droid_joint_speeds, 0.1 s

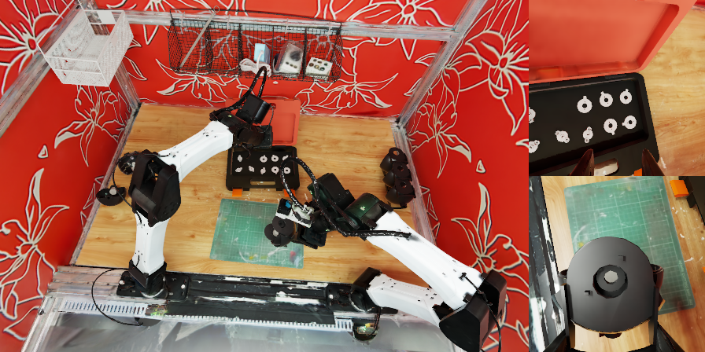R joints 44 60 51 -55 -16 -30, 143 -100 168, 11 50 -86, 98 -22 0, 59. L joints -35 116 103 -39 -1 -32, 445 6 176, 51 -33 -80, -12 -94 31, 36. Camera -153 -9 897, 54 1 -84, 6 -100 2

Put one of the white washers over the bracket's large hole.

[0.13, 0.11, -0.28, 0.24, 0.08, 0.03, 0.51, -0.12, 0.48, -0.10, 0.53, -0.44, 0.22, 0.62]
